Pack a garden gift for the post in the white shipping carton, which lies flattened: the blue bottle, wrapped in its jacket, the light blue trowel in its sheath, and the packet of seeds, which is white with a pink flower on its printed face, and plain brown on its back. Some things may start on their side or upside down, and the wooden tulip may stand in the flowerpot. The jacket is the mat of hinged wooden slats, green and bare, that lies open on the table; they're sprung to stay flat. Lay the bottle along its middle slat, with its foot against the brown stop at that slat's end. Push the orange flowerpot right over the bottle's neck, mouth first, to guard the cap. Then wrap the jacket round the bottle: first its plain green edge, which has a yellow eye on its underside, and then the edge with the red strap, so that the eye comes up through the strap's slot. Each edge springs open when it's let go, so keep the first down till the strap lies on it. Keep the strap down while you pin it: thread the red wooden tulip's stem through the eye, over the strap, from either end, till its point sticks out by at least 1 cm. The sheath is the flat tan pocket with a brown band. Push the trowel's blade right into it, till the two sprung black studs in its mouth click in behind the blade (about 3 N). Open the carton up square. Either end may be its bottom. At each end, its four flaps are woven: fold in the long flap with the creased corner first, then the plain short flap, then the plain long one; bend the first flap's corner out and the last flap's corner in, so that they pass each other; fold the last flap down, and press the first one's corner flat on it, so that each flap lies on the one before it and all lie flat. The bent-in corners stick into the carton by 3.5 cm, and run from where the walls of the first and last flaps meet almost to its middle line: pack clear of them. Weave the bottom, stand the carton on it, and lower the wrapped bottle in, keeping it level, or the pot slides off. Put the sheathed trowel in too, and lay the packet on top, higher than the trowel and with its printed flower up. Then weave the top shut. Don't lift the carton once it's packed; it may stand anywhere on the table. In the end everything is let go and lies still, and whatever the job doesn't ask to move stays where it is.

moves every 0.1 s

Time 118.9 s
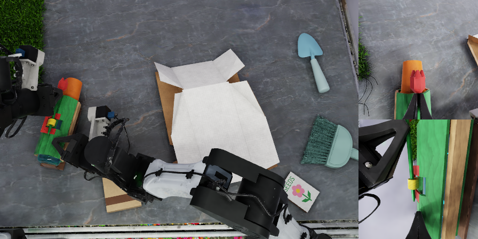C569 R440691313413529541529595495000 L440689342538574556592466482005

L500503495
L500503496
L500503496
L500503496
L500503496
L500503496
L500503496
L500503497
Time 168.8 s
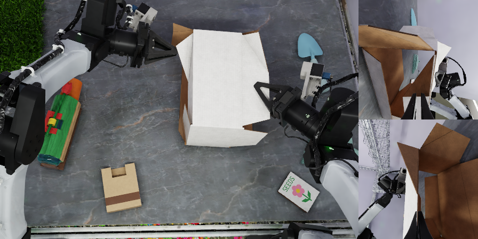C569 R554671341434524571536593502002 L508677365597524499524403503016

R498504498 L468505524478491501540
R498504498 L472508531474490500528
R498504498 L472518538471489500532
R498504498 L472528537468489501518
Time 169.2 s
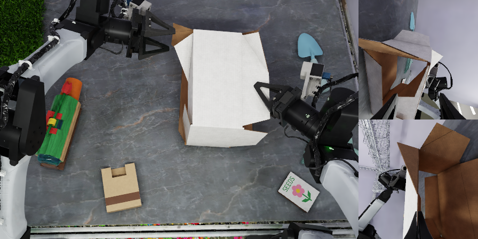C569 R554671341434524571536593502002 L506675372598520498521404520062

R498503498 L474526529473490502508
R498503498 L475522526475490502500
R498504498 L477516524477491502500
R498504498 L477514527479491501500
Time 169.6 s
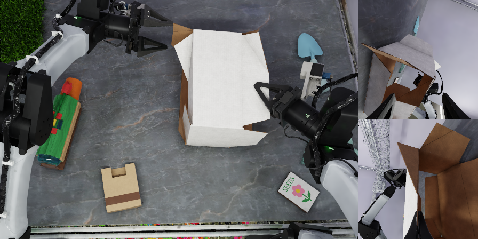C569 R554671341434524571536593502002 L505679377598519497519409537066

R498503498 L476516523482491502500
R498504498 L476517520481491502500
R498503498 L477515519482491502500
R498504498 L478512521483491501500
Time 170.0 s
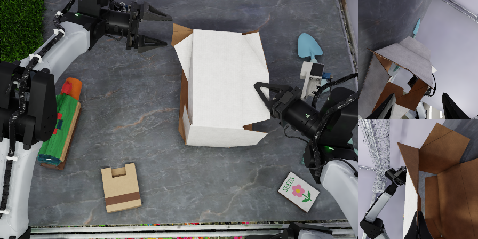C569 R554671341434524571536593502002 L505680381598517496517415550066

R498504498 L478511520485491501500
R498503498 L480511517488490503500
R498504498 L482510514491490505500
R498503498 L483510512493491506500
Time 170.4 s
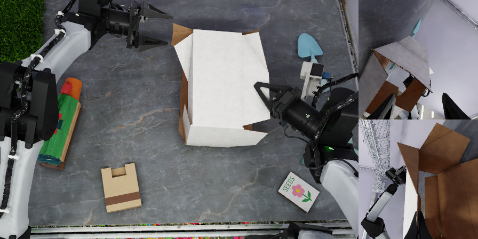C569 R554671341434524571536593502002 L505680382599516496516419557066

R498504498 L483510513495491506500
R498504498 L481510514495491506500
R498504498 L481509514496491505500
R498504498 L481510514496491505500
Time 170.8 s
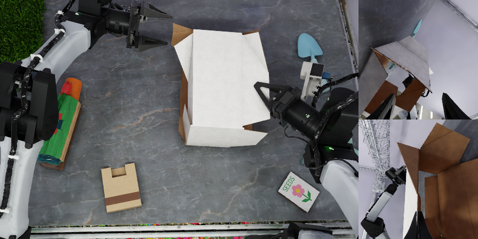C569 R554671341434524571536593502002 L505680382599517496516420558066

R498504498 L481511514496491505500
R498503498 L481511514496491505500
R498504498 L481511514497491505500
R498503498 L480511514497491505500
R498504498 L481511514497491505500
R498504498 L481511514497491505500
R498504498 L481511514497491505500
R498504498 L480511514497491505500
R498503498 L480511514497491505500
R498504498 L484510511497492505500
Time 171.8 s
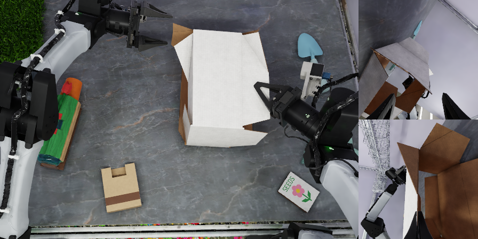C569 R554671341434524571536593502002 L505681383598518497516421559066

R498503498 L484510510497493504500
R498504498 L484509510497493504500
R498504498 L484509509496493504500
R498504498 L484509509496493504500
R498503498 L484509509496493504500
R498504498 L484509509497494504500
R498504498 L484508509497494504500
R498504498 L484508509497494504500
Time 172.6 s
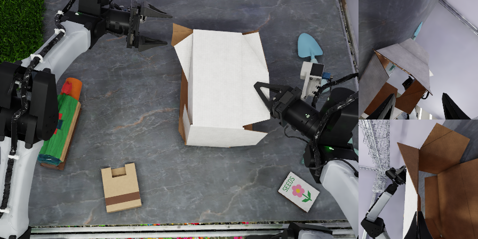C569 R554671341434524571536593502002 L505681383598518498516421560066

R498503498 L484508509497494503500
R498504498 L484507510498494503500
R498504498 L484507510498494503500
R498504498 L484507510498494503500
R498504498 L484507510498494503500
R498503498 L484507510498494503500
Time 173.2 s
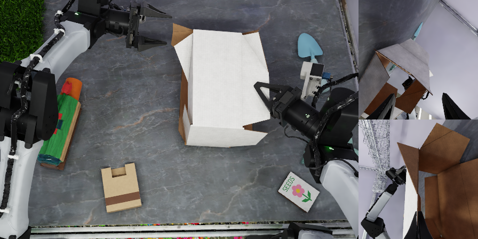C569 R554671341434524571536593502002 L504681383598519499516422560066

R498504498 L486507509498494503500
R498504498 L490506505498496503500
R498504498 L496504501498498502500
R498504498 L501502498
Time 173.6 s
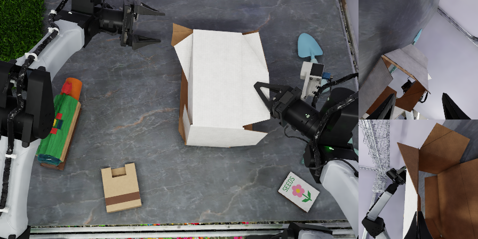C569 R554671341434524571536593502002 L500683386598521503515423562066

R498503498 L502501498
R498504498 L502501498
R498504498 L502500498
R498504498 L502500498
R498504498 L502500498
R498503498 L502500497
R498504498 L502500497
R498504498 L501500498
R498503498 L501500498
R498504498 L501499498
R498504498 L502499498
R498503498 L502499498
R498504498 L512502500501500501500
R498504498 L521505502502499501500
R498504498 L526505503
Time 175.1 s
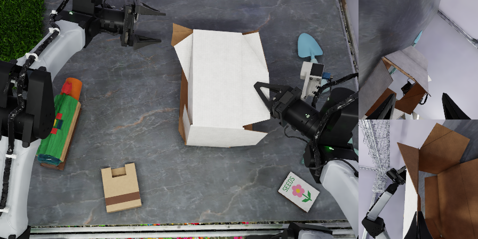C569 R554671341434524571536593502002 L501683386597522504515423562066

R498504498 L531505502
R498503498 L531506502
R498504498 L528505504
R498504498 L518501501509500499500
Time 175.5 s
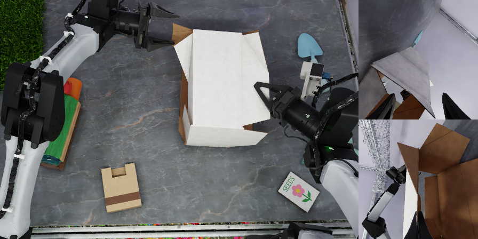C569 R554671341434524571536593502002 L509685386597522503516423562066

R498504498 L510497498518502500500
R498504498 L504496493525504500492
R498504498 L503489491530505500492
R498504498 L503480490533506500491
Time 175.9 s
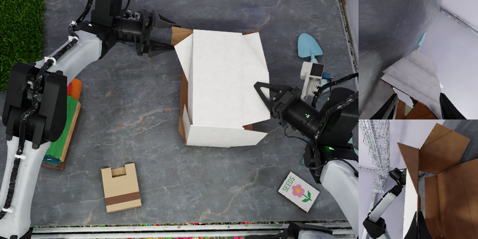C569 R554671341434525571536593501002 L510690384597523504518415549058

R498503498 L504472490536507499495
R498503498 L505470491537507499500
R498503498 L506473491537508499500
R498503498 L507476491537508500500
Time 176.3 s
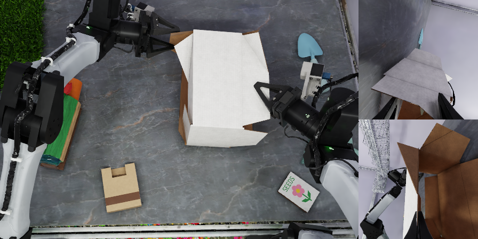C569 R554671341434525571537593501002 L509689382597523505521406527055

R498503498 L508478491536508500500
R498503498 L508479491536508500494
R499503499 L510478489539510499494
L512486488536510499488
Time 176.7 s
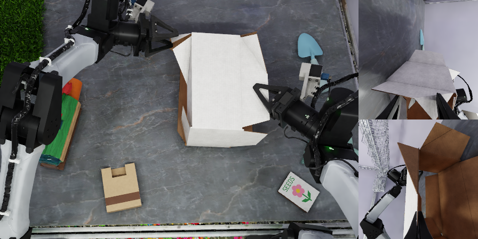C569 R554672341433525570536593500002 L509689382597524507525403499048

L514494487530510499491
L514499487523509499495
L514502488518508500500
L513503489514507500500
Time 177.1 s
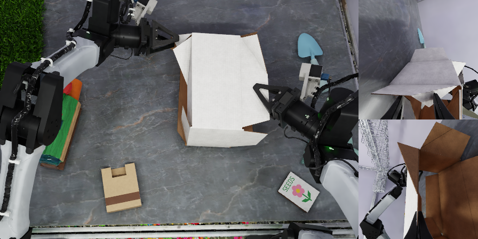C569 R554672341434525570535593500002 L509690381597524507525405481041

L511493491510506498500
L508485492507505497500
L508485492505505497500
L508486492505505497500
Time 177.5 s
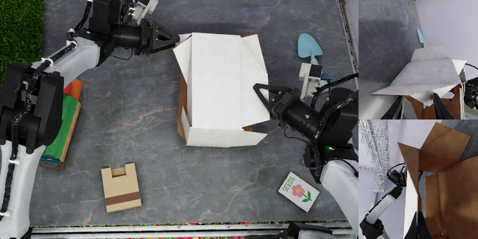C569 R554672341434525570536593500002 L510690381597524507524406476041

L508486492505505498500
L508486492505504498500
L508486493505504498500
L508486493504504498500
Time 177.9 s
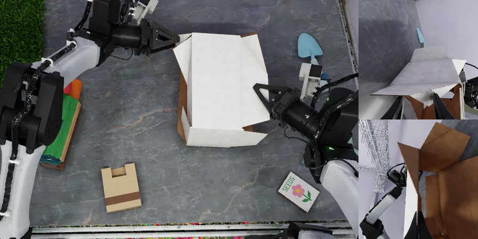C569 R554672341434525570536593500002 L510690381597523507524406476041

L508486493504504498500
L508486493504504498500
L508486493504504498500
L508486493504504498500
L508487493504504498500
L507487494504504498500
L506487495503503498500
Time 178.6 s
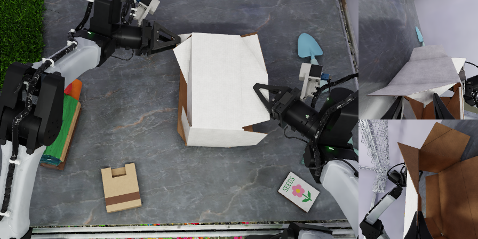C569 R554672341434525570536593500002 L510690380597523505523406474041

L505488496503502498500
L504488497503502498500
L503489498503501499500
L502489499503501499500
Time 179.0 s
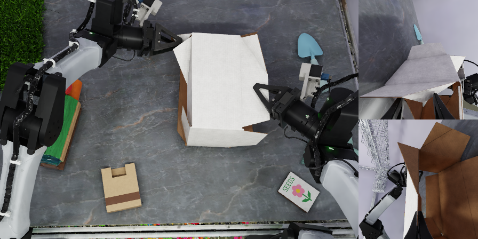C569 R554672341434525570536593500002 L511689378597522503522406474041

L501489501503500499500
L501489501
L500489501
L500489501
L500489501
L500489501
L500489501
L500490502
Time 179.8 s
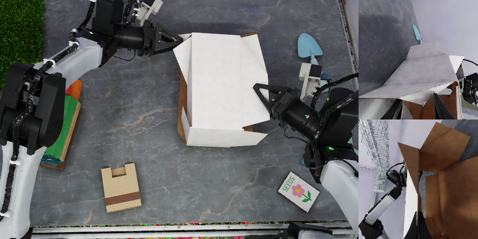C569 R554672341434525570536593500002 L512688378598522503522406473041

L499493502
L499497502
L499499502
L499500502
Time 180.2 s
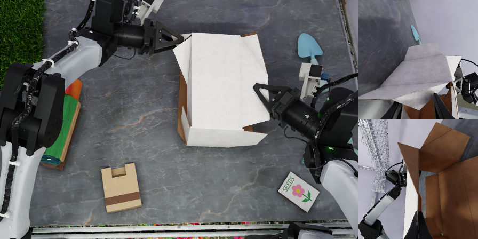C569 R554672341433525570536593500003 L512687378598521503521406472041

L499500502
L499500502
L499500502
L499500502
L499500502
L499500502
L499500502
L499500501
L485496499
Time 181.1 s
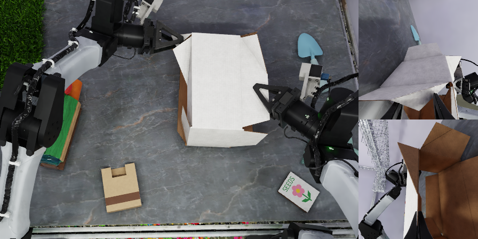C569 R554672341433525570536593500003 L512686378598521503521407471041

L470492496499500500500
L470492495
L467488501499499502495
L468489504500498504495
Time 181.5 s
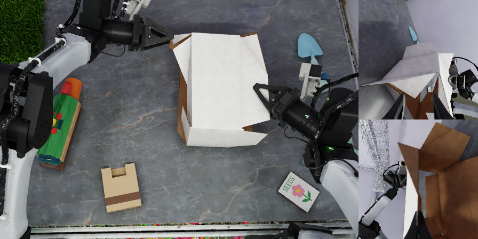C569 R554672341433525570536593500003 L505682378598521504521407470038

L480504488495499510485
L491514475491499514487
L497521470490498515493
L500530463489498516488
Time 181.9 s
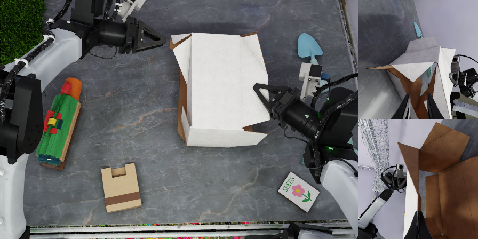C569 R554672341433525570536593500003 L502681373595530504530409473022

L502538460488497517492
L501541458488497517494
L498533468490497514500
L497530470491496514494
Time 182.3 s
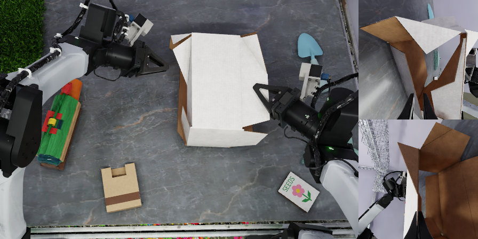C569 R554672341433525570536593500003 L504689361591541501541411481013

L496529469491496515493
L497533462489496517500
L498528468490496514500
L499523474490495517496
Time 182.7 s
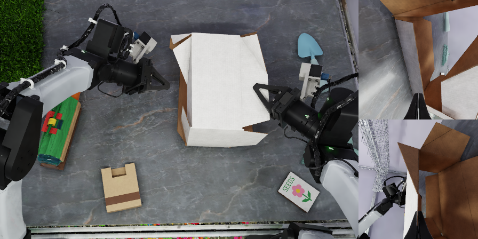C569 R554672341433525570536593500003 L505694350586551499551415485003

L498517480490494519500
L505520489491494516500
L513522496493495512500
L517519501494495508500
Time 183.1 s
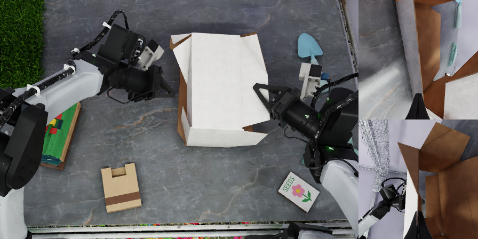C569 R554672341433525570536593500003 L509695346579561499561421489000

L518518502494496506500
L510523502493496506500
L509524502493496505500
L508523502494496505500
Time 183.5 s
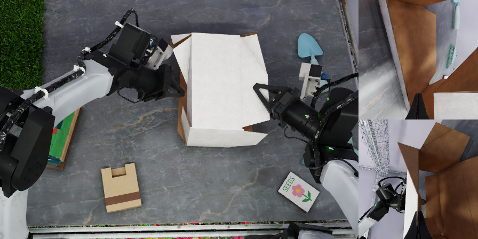C569 R554672341433525570536593500003 L514694346579562500561422490000

L507522503494496505500
L508521501494497505500
L506522500493497506500
L506524499493497506500
